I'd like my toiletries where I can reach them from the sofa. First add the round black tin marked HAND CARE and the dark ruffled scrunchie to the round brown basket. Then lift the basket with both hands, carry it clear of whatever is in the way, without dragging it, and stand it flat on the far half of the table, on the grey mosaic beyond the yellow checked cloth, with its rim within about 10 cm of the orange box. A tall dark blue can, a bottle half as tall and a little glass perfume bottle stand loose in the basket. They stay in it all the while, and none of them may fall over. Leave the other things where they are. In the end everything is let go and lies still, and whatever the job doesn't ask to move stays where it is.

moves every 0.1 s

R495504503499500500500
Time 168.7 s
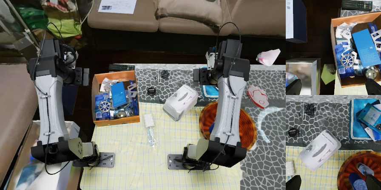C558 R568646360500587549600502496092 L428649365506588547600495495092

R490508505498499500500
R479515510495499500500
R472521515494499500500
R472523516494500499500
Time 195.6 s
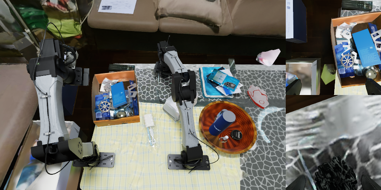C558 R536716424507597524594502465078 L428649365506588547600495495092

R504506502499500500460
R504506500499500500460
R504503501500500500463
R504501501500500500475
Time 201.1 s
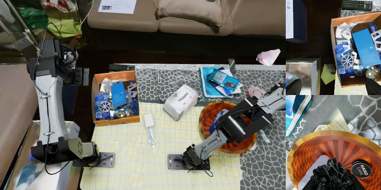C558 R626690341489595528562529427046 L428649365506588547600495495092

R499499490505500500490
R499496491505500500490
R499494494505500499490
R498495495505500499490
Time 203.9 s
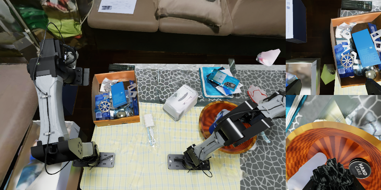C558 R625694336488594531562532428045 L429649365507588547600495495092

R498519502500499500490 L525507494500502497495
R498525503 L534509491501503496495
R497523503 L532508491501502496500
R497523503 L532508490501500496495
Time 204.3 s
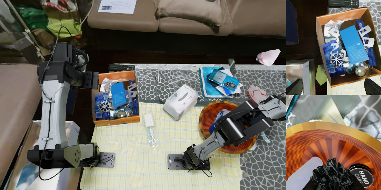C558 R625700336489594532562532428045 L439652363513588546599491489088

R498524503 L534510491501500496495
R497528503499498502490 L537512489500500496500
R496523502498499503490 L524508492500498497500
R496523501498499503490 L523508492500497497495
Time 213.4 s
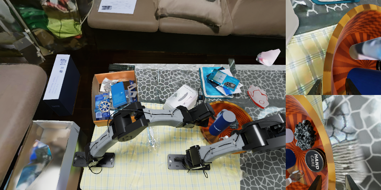C558 R639706316472586542583544465035 L577710345561572534578454457035

R489509509 L506507509
R489508508 L506506508
R490508508 L506506508
R490509509 L506507509
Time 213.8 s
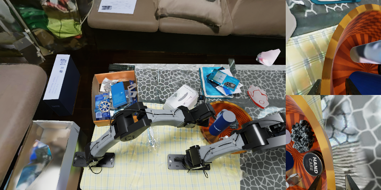C558 R638709317472587542583544464035 L579711346561572534578454457035

R490507509 L505507508
R490505508499500501481 L503505507501501501481
R491503507500500501481 L502503506501501501481
R492502506500500501491 L502501506501501500491
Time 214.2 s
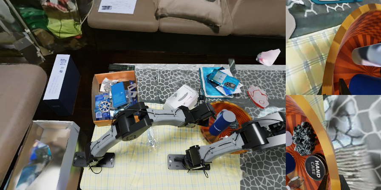C558 R637710319471586542582546464017 L579713347560572534578454457017

R496502503 L502501505
R496502503 L502501505
R496502503 L502501505
R496502503499500499493 L502501505501501500493
R496502503499500499493 L502501505501501500493
R497502501 L502501504501501500494
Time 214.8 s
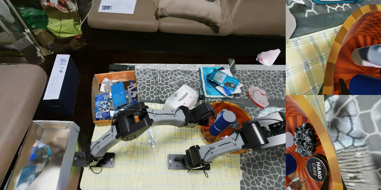C558 R636710319470585543581546464011 L579713347560572534578454458016

R498502501 L502500504502502501504
R498502501 L502501504502503501500
R498502501 L502500504502503501500
R498502501 L502501504502503501490
R498502501 L502500504502503501490
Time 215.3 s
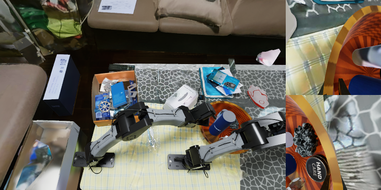C558 R636710319471586543581546463011 L579713348560572535579453460015

R497502501 L502501504502503501490
R497502501 L502500503503504502490
R498502501 L502500503503505502490
R497502501499498499489 L502500503503506502490
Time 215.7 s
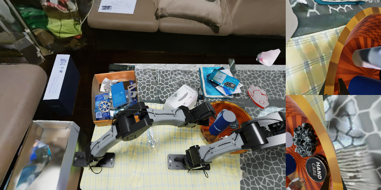C558 R636710319471586542581546463011 L579713348560572535579452462014

R497502501499498499489 L502500503503506502490
R497502501500498499490 L502500503503506502490
R498502501 L502500503503506502490
R497501501 L502501503503506502490
R497501501 L502500503503506502490
R498502501 L502500503504505502490
R497502501 L502500503504505502490
R497502501 L502500503504505502490
R497501501 L502500503503505502490
R497502501 L502500503503506502490
R497502501 L502500503503505502490
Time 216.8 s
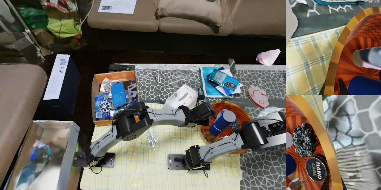C558 R637710319471586542581546462011 L579713348560572535579452462014

R497502502 L501500503504505502490
R497502502 L501500503504505502490
R497502501 L501500503504505502490
R497502501 L501500503503505502490
R497501502 L501501502503505502490
R497501502 L501500503504505502490
R497502502 L501500503504505502490
R497502501 L501500503504505502490
R497501501 L501501503503505502490
R497501502 L501500503503505502490
R497502502 L501500503504505502490
R497501501 L501500503504505502490
R497501502 L501500503504505502490
R497502502 L501501503504505502490
R497502502 L501501502503505502490
R497502501 L501501502503505502490
R497502501 L501500502504505502490
R497501502 L501500503504505502490
R499498501500499499490 L500497501502503501490
R500495500500500500490 L500494499500501500490
R500486500501501500490 L501484500
R500478499 L501475501502502500490
R500466497502503499490 L502463502503505500490
R501455498504505498490 L504451502504507498489
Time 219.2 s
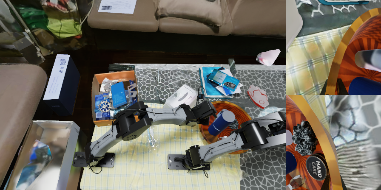C558 R635709318468586540579547461011 L578712348557574535581455464012

R501450497506507496490 L505445501505509497489
R500447495506508495490 L504443500505510496490
R499451498506507495490 L502447500505509496490
R499457502507505495490 L501452500505508496490
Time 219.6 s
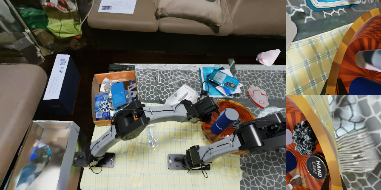C558 R634702314470586541577547456011 L579705348559575531579455459012

R500466506507503496490 L500460501505506496490
R500471507507503496490 L500465500505505496490
R501472508507502496490 L500466500504505496490
R501472508507502496490 L499467501505504497490
R501472508507502496490 L500466501505504497490
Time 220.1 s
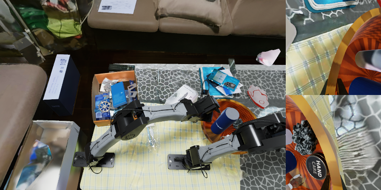C558 R634700313471587541577547456011 L579703348559575530579455458012

R501472508507502496490 L499466501505504497490
R501473508507502496490 L500467501505504496490
R501476508507502496490 L499469500504504497490
R500482508507502497490 L499474500504504498490
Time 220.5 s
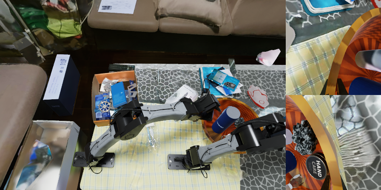C558 R634696313473587541577545455011 L580700348561573530577454457012

R500487508506501498490 L498477500504504498490
R500488508506501499490 L498478499504503498490
R500488508506501499490 L498478499503503498490
R500488508506501499490 L497478499503503499490
R500488508506501499490 L498478499503503498490
R500488508506501499490 L498478499504503498490
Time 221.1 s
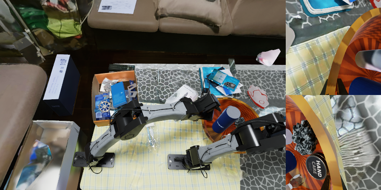C558 R634696313473587542577545455011 L580700348561573531577454457012

R500489508506501499490 L497479499503503499490
R500491507505501499490 L497480499503503499490
R499493507505501499490 L497481498503503499490
R499495507505501500490 L496483498503503499490
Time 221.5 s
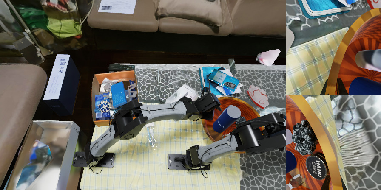C558 R635694313475587542578545455011 L580699349562572531577453456012

R499495507505501500490 L496483498503503500490
R499495507505501500490 L496484497502503500490
R499496507504500500490 L496484497502503500490
R499496507504500500490 L496484497502503500490
R499496507504501500490 L496484497502503500490
R499496507504501500490 L496484497502503500490
R497493509504501500490 L494481500502503500490
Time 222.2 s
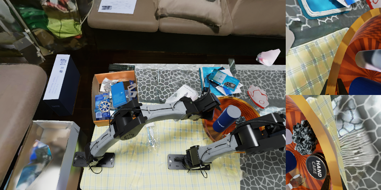C558 R634694313474587543577545455011 L580698349562572531577453456012

R495491511504501500490 L492479503503503500490
R490484517505502500490 L488473510503504499490
R485480521504503500490 L484469517502504500490
R477475528504503501490 L477463525502504500490
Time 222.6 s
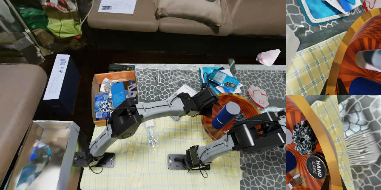C558 R631688316476586544577545455011 L577692352563571531576454454012

R472471533504504502490 L473457530502505500490
R469472536504503502490 L470458533502505500490
R469474538504503502490 L469459533502504500490
R470482538503502502490 L469468532502503500490
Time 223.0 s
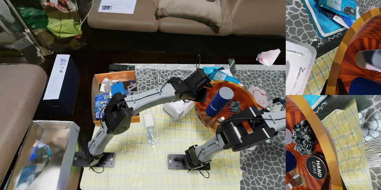C558 R623677325476586546576546454011 L570681362563571530575454452012

R471489538503501502490 L469475530
R476495531503501502490 L474482523
R476499533503500502490 L474487523501501500490
R476501536503499502490 L472489525
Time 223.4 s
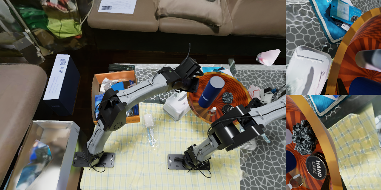C558 R614672334476586546576546453011 L561676372563572530575455452012

R477502535503499502490 L472490523501500500490
R475503536503498502490 L470491523501499500490
R474504536502498502490 L469493523501499500490
R475506535502498502490 L470496521
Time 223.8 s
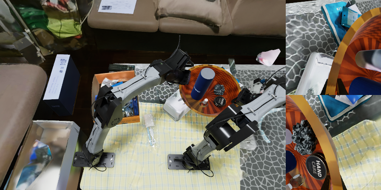C558 R606671345475585546577546456011 L553674382562572532576455453012

R474506536502498502490 L469497522500498500490
R474506536501498501490 L469497522
R475506534501498501490 L470497520500498500490
R475506535501498501490 L469496520
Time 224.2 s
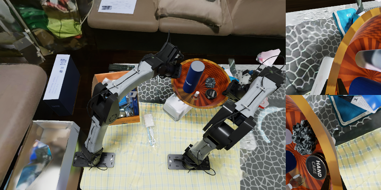C558 R597671357473585545578547458011 L543674392560572534578456456012

R474505536501498501490 L469496521500498499490
R476505535501498501490 L471497520
R476505537502497501490 L471497522500498499490
R476505540502497501490 L470496523501497499490
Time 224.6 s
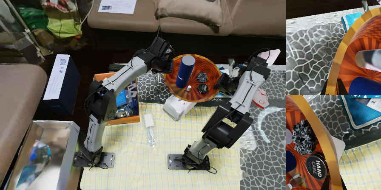C558 R589671366472585544579546460011 L534674400560572535579455458011

R477505541502496501490 L471495524501497499490
R477505544502496500490 L471495526501497499490
R477504546502497500490 L471495529501497499490
R480504545503497499490 L475494529502498498490
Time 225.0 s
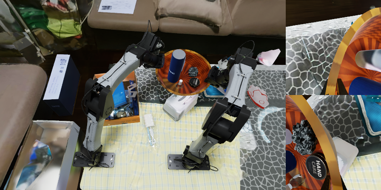C558 R580671377469585543580548464011 L523673408557573538581456462011

R481507546502498499490 L477499531502499498490
R481511545 L478504532500499497490
R483512543501499499490 L480505530
R483515544 L480508531500500497490
